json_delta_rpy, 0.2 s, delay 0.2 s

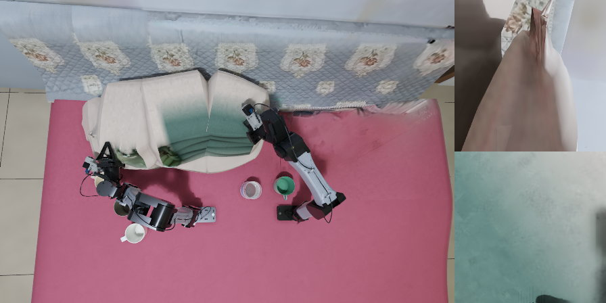R 371 43 283, 47 50 -73, 71 -71 -3, 0. L 296 578 195, 100 5 5, -6 18 98, 56. Camera 117 200 1220, 15 -9 -98, -1 -100 9

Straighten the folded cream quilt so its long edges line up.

{"right": {"rotation": {"roll": 0.1, "pitch": 0.0, "yaw": -0.3}}, "left": {"position": {"x": -2.3, "y": 4.6, "z": -0.9}, "rotation": {"roll": -0.2, "pitch": 0.0, "yaw": 1.4}, "grip": 1.00}}
